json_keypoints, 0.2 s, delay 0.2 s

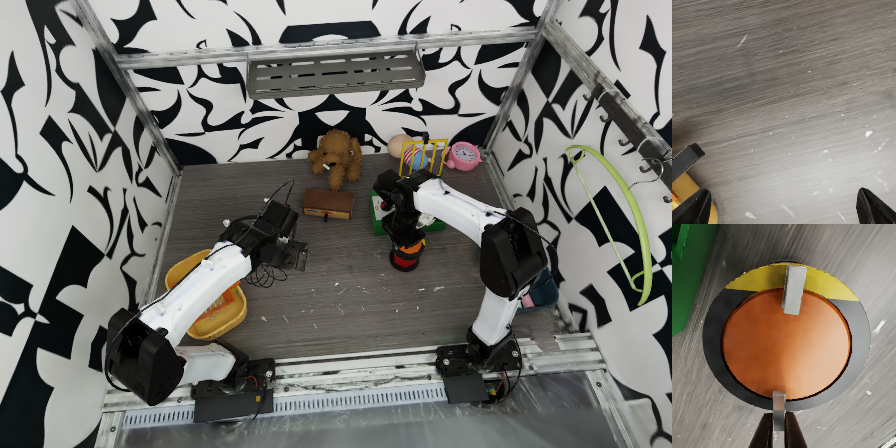R 289 -140 119, 1 0 -100, -87 -48 -1, 6. L 250 163 171, 40 -9 -91, -22 -98 0, 85. Camera -181 50 940, 56 -3 -83, -8 -100 -2
{"right": {"points": [287.3, -140.7, 239.4, 300.4, -134.2, 119.6, 277.8, -146.7, 119.3]}, "left": {"points": [201.2, 174.2, 279.9, 238.0, 111.9, 170.7, 261.2, 214.4, 170.6]}}

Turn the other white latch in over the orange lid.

{"right": {"points": [288.6, -139.8, 231.1, 298.7, -135.6, 111.0, 277.0, -143.7, 111.2]}, "left": {"points": [201.3, 174.2, 280.0, 237.9, 111.7, 170.7, 261.3, 214.7, 170.7]}}
